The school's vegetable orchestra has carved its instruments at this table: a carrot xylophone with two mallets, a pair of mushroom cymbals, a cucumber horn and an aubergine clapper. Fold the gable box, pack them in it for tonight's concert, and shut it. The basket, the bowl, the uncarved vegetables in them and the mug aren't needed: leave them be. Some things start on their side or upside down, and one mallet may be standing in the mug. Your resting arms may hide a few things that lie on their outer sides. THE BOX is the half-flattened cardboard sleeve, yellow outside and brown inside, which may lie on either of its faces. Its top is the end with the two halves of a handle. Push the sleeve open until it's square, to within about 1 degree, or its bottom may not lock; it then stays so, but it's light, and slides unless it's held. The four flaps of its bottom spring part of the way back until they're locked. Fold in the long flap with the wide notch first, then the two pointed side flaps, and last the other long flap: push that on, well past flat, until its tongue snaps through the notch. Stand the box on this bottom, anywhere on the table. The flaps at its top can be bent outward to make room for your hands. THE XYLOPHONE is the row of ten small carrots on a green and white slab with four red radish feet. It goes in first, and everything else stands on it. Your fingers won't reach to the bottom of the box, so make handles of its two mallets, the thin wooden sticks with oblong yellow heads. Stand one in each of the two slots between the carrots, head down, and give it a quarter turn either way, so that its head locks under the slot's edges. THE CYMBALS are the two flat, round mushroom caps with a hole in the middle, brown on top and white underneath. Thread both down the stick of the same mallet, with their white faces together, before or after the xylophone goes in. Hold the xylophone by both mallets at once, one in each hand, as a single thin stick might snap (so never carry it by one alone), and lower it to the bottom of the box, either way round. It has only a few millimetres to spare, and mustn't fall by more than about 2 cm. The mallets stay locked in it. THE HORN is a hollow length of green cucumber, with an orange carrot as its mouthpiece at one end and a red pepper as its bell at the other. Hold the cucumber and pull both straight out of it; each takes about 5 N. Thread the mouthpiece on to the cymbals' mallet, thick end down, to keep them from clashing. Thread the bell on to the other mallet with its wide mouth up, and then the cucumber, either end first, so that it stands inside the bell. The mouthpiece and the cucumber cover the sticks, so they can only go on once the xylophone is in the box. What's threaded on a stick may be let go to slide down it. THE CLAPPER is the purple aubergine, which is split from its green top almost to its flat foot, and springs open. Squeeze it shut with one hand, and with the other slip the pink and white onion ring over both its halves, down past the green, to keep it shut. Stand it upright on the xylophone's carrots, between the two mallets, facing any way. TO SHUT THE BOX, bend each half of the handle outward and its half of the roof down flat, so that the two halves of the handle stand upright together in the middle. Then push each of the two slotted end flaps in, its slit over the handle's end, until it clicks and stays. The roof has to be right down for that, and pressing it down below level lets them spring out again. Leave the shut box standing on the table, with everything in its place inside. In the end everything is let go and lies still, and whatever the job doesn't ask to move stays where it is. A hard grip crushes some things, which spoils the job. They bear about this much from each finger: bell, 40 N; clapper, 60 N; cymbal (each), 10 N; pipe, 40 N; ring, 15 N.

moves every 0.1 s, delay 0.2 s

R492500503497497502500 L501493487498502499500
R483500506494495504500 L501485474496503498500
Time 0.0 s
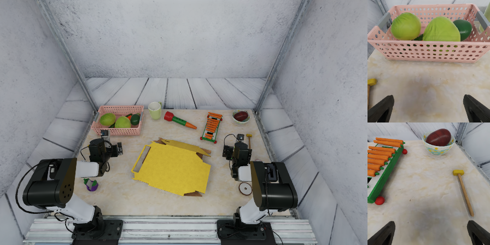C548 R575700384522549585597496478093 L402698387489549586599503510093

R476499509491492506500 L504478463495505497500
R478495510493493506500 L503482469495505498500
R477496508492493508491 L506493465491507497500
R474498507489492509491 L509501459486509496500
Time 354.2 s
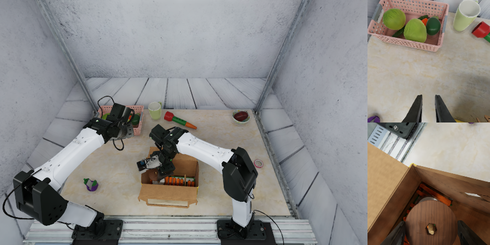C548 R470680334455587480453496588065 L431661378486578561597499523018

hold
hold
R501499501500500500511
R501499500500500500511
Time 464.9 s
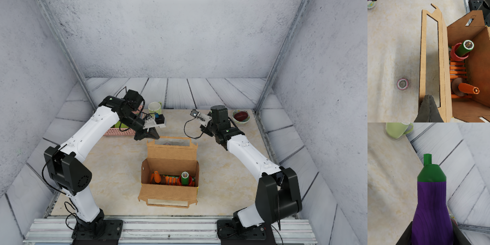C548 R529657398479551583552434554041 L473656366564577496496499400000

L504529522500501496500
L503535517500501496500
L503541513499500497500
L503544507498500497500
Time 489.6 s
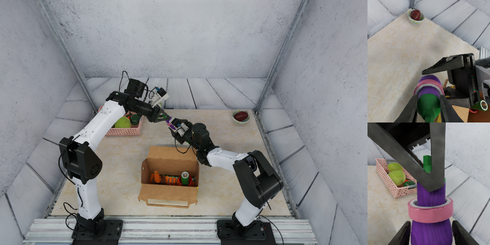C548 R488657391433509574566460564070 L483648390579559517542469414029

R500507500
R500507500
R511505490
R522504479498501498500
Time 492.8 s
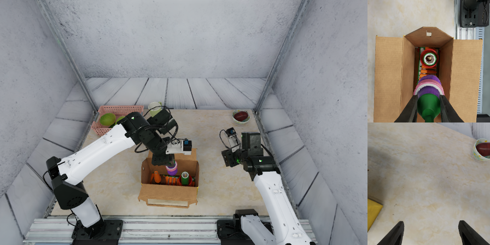C548 R556668356487575565594489531070 L490653334539592498501498400029

R508514484487501503500 L493497499
R509513486488502503500 L494497499
R508513487489501503500 L496498499
R504512488489500503500 L498499500
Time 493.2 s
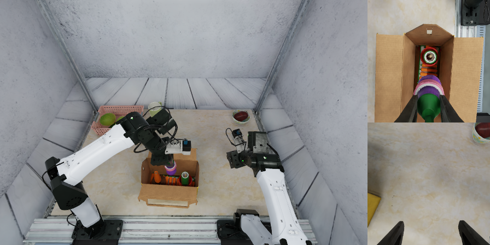C548 R561670353489580559596494527070 L489653334538592499501499400029

R504511489490500503500
R503510489490500503500
R504511489491500503500
R502510490491500503500
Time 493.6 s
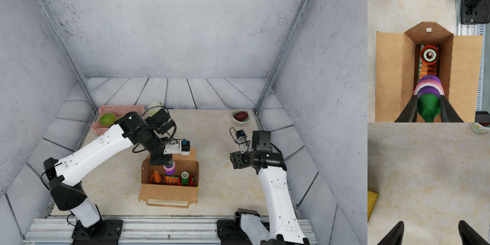C548 R564671351490583554597496524070 L488652333538592499502499400029

R499509491492499502500
R497508493494498502500
R497508494495498502500
R497508494495498502500
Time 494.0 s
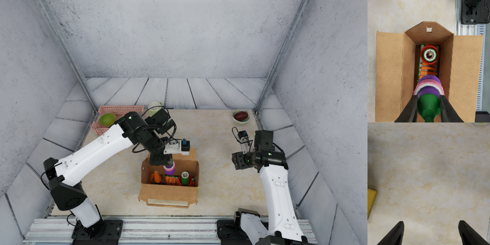C548 R565671350490585552597497523070 L488652333538592500502499400029

R497508494495498502500
R497507495495499502500
R498505496496499502500
R498503497
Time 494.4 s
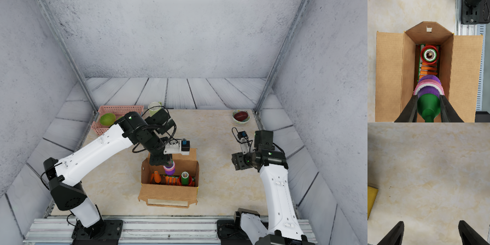C548 R565672349489586550597499524070 L488652333538592500502499400029

hold
hold
hold
hold
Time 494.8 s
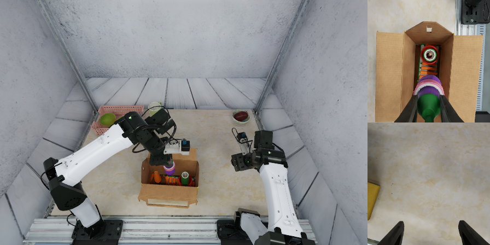C548 R564673348488587547597500525070 L488652333538592500502499400029

L501505500501500501500
L502510499
L502523499502500502500
L502533499
L502538499
L505538501503500498500
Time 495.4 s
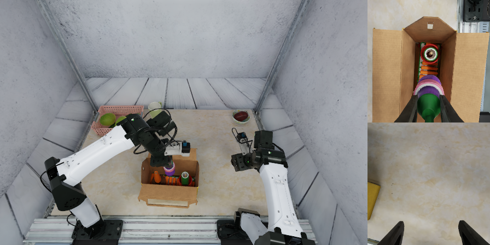C548 R564673348488587547597500525070 L488659333535594499502498400029

L506533502504499497500
L508533503504499496500
L509535504504499496500
L508533503503499496500
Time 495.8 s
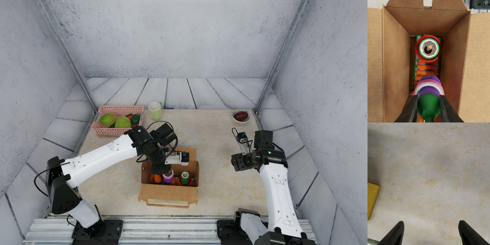C548 R564673348488587547597500525070 L487673333533594499502498400029

L508527503503499496500
L508520503503499496500
L507513503503499496500
L505509501502499497500
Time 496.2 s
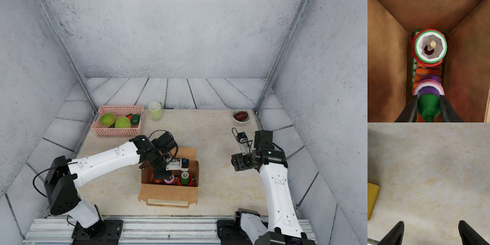C548 R564673348488587547597500525070 L487683333534594500502499400029

L504507500
L503507499
L502506498501499499514
L501505498500499500511
